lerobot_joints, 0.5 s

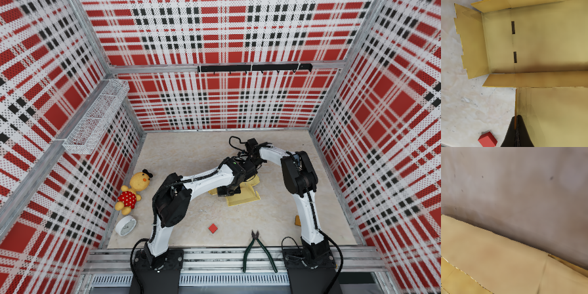R joints 22 133 97 -50 -32 7, 388 -57 16, -12 52 -85, 23 -82 -53, 0. L joints -54 116 94 -70 -15 -62, 259 28 94, 18 18 -97, 15 -98 -15, 2. Camera -123 35 884, 64 1 -77, 0 -100 -2
{"right_j1.pos": 21.7, "right_j2.pos": 133.0, "right_j3.pos": 97.4, "right_j4.pos": -49.7, "right_j5.pos": -31.7, "right_j6.pos": 7.4, "right_grip.pos": 0, "left_j1.pos": -54.0, "left_j2.pos": 116.1, "left_j3.pos": 93.8, "left_j4.pos": -69.6, "left_j5.pos": -14.9, "left_j6.pos": -61.9, "left_grip.pos": 2}

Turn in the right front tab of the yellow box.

{"right_j1.pos": 22.1, "right_j2.pos": 133.6, "right_j3.pos": 96.8, "right_j4.pos": -49.6, "right_j5.pos": -29.6, "right_j6.pos": 7.7, "right_grip.pos": 0, "left_j1.pos": -48.3, "left_j2.pos": 118.5, "left_j3.pos": 100.2, "left_j4.pos": -73.1, "left_j5.pos": -7.7, "left_j6.pos": -57.2, "left_grip.pos": 0}
